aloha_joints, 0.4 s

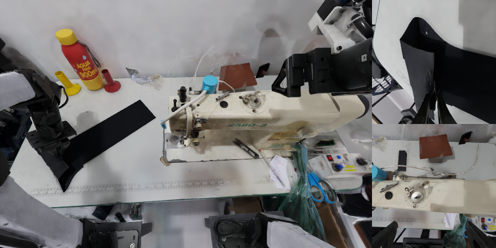R joints -13 76 100 -85 -6 -12, 270 -252 322, 49 1 -87, 2 -100 1, 92. L joints 20 111 75 -67 -22 -27, 258 371 53, -31 28 -91, 64 -64 -42, 9. Camera 62 -6 552, 49 -6 -87, -6 -100 3
[0.349, 1.935, 1.310, -1.164, -0.377, -0.478, 0.10, -0.228, 1.331, 1.738, -1.484, -0.108, -0.216, 1.00]

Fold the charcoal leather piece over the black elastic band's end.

[0.345, 1.949, 1.316, -1.158, -0.383, -0.482, 0.00, -0.228, 1.331, 1.738, -1.484, -0.108, -0.216, 1.00]
